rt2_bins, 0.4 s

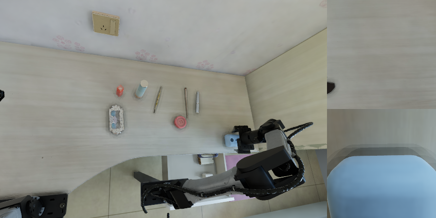R 199 -606 26, -2 -13 -99, -100 4 1, 88. L 279 269 309, 47 -2 -88, -4 -100 1, 93. Camera 146 8 705, 27 -32 -91, -4 -95 32

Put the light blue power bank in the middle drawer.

0 128 128 128 128 128 128 15 128 128 128 128 128 128 0
